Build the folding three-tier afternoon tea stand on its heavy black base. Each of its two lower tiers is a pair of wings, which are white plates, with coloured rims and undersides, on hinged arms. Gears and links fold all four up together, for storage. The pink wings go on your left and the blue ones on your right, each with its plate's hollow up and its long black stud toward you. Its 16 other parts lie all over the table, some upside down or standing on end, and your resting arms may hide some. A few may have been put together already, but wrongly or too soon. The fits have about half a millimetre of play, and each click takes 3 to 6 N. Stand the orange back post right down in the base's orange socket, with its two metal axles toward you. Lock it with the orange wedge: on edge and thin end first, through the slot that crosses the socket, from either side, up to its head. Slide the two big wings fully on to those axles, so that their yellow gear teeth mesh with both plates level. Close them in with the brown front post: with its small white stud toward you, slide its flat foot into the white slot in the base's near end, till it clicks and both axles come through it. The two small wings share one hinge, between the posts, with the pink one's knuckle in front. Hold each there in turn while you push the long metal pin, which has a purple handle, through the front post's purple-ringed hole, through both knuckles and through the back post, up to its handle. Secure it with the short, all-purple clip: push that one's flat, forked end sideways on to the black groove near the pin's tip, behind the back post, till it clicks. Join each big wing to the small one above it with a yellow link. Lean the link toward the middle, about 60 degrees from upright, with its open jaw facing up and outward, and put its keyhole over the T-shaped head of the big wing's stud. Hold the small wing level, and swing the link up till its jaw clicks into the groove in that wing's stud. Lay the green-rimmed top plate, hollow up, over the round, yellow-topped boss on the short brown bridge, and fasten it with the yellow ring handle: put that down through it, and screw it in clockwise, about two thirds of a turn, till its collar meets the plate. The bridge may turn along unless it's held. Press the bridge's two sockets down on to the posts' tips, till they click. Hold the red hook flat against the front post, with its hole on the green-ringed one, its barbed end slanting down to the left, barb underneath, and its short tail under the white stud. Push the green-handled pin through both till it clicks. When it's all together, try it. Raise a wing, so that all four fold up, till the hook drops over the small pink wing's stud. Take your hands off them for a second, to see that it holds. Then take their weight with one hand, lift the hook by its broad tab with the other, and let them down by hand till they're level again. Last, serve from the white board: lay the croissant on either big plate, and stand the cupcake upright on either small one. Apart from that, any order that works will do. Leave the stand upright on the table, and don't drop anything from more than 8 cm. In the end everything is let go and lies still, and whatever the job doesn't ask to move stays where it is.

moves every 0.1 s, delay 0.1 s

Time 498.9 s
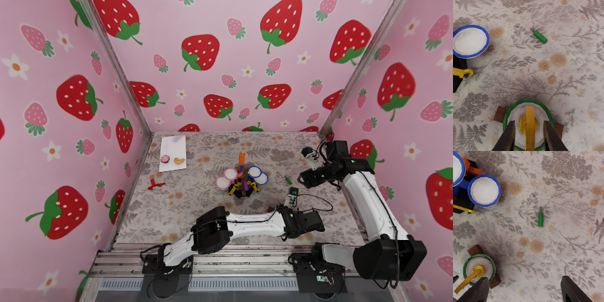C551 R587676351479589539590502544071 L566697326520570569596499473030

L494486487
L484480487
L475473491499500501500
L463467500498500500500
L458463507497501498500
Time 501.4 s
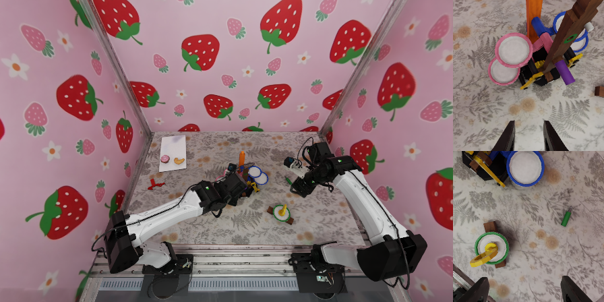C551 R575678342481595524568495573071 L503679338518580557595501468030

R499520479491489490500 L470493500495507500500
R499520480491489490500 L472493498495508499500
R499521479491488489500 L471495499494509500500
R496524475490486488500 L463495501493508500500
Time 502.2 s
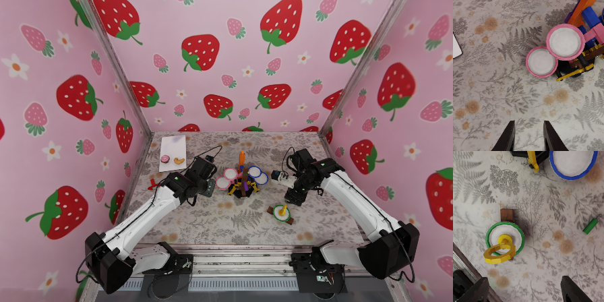C551 R568685334488599512548495588071 L480676343516585551594502466030

R500522480492489489500 L476493498496509498500
R502523483493490490500 L479491497497511497500
R502524484494490490500 L477490500497511497500
R501528482493489490500 L471488503498510496500
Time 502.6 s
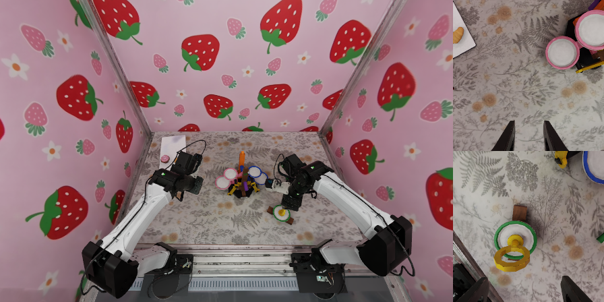C551 R565690330493600506537497593071 L467677345515588545594502465030

R502524485494491491500 L480486503500510496500
R505516490496494493500 L488489502500511496500
R508510493498497494500 L491491502500511496500
R508507493498498494500 L491492503500509496500
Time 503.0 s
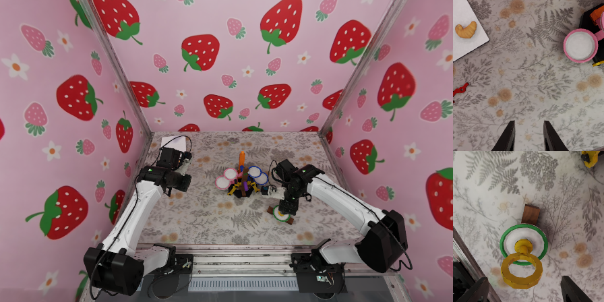C551 R563695327496600502530499595071 L457677347515589542593502463030

R509507492497498494500 L492491503501508496500
R509507492497498494500 L496490502501508495500
R509507492497499495500 L498489502502507495500
R508506492497499495500 L499488503502506495500
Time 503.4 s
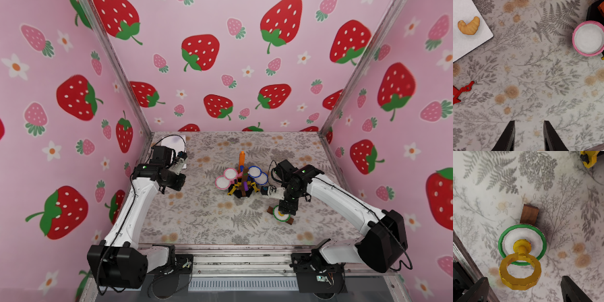C551 R564696327498600503529498596071 L451678347515591539592502461030

R506504494497499496500 L501488503502506495500
R504502496498499498500 L500489503502505495500
R502501497 L500489503502505495500
R501500498 L502489502503504495500
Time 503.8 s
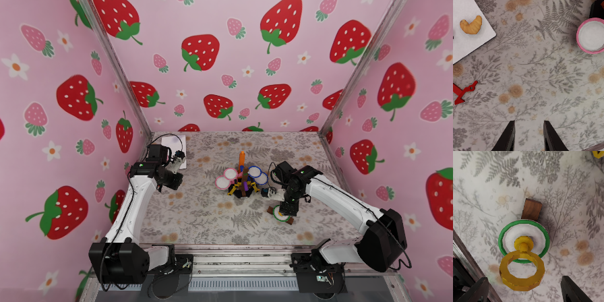C551 R565697326501600501528499596071 L448678348516591538591501459030

L505488502503504495500
L507488501503504494500
L507488501503504494500
L507488502503503494500
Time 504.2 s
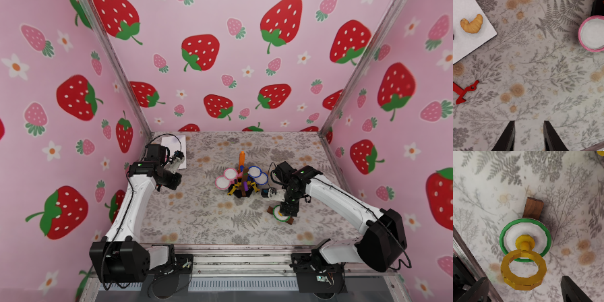C551 R565697326501600501528499596071 L448678348516591538591501458030

L508488502503503495500
L507489502503503496500
L505493500502502497500
L503497499
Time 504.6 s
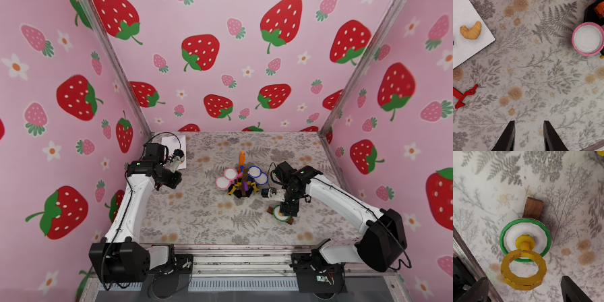C551 R565697326501600501528499596071 L449676349520590539590499456030

L501498499
hold
hold
hold
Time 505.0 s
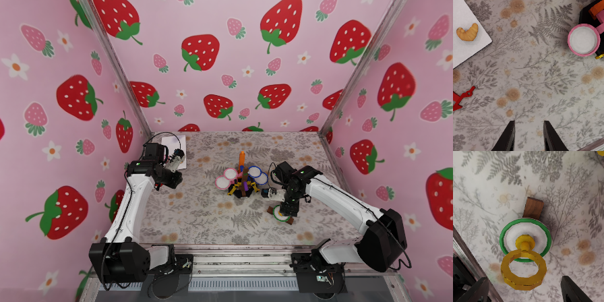C551 R565697326501600500528499596071 L450675349522589539590498456030

R500506500501504501500
R501511499502508502500
R500511500502509502500
R497508504503508503500
R495505507504507503500
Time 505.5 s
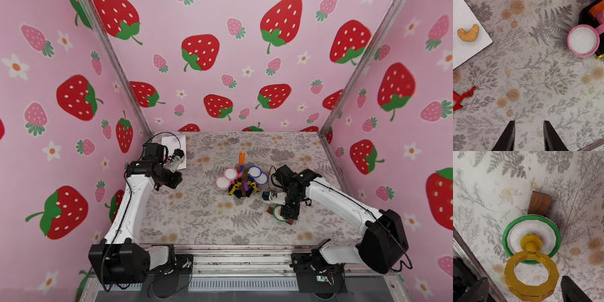C551 R567701323502600499531501595071 L450675349522589539590498456030

R496507506504506503500
R497504505503505503500
R496504505503503503500
R496504506503503502500
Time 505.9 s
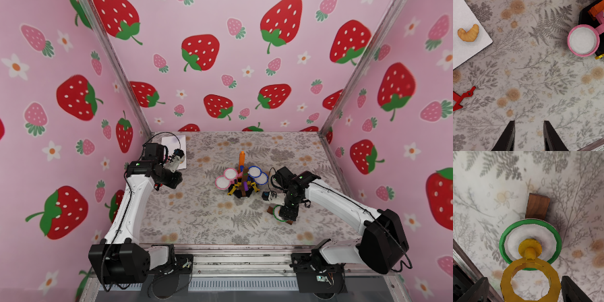C551 R567703324502600500534500594071 L450675349522589539590498456030

R497506505502502502500
R497503505502502502500
R497501505502502502500
R497500505502502502500
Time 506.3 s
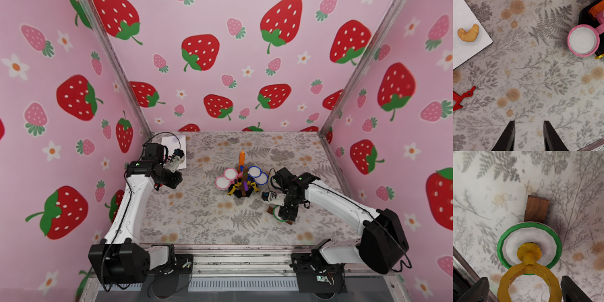C551 R566705324501600501535499594071 L450675349522589539590498456030

R497500504501502502500
R498500503
R498500503
R498500503
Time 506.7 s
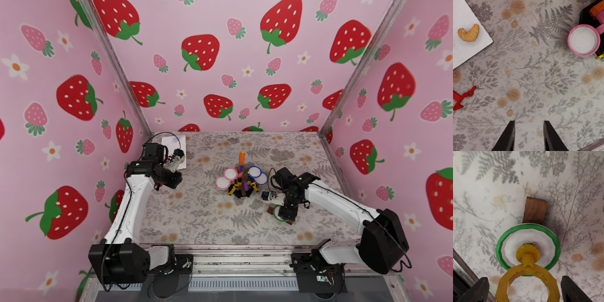C551 R566705324500600501535499594071 L449675349521589539590498456030

R498500502
hold
hold
hold
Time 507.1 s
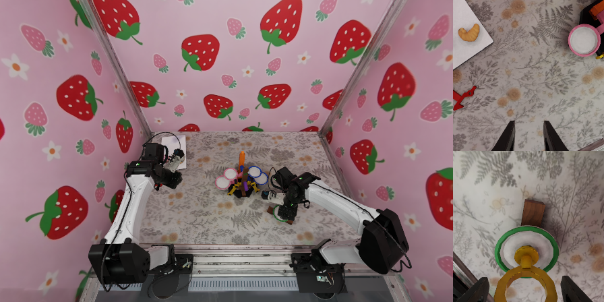C551 R566705325499600502536499593071 L449675349521589540590498456030

R500500500500500500460
R500500500500500500460
R500500500500500499460
R500500500500500499460
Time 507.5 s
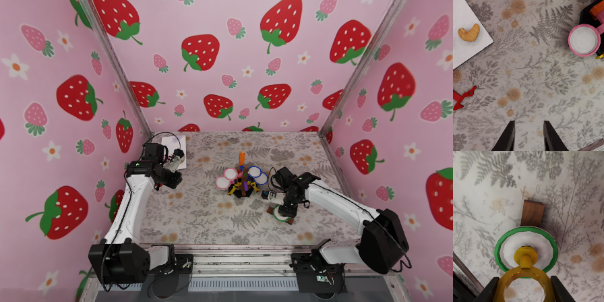C551 R566705325499600502537499593049 L449675349521589540590498456030

R500500500500500500460
R501500500500500499460
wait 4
R501502500
R501504500
R501504501
R501504500
R501504501500522500490
R501504500499544501490
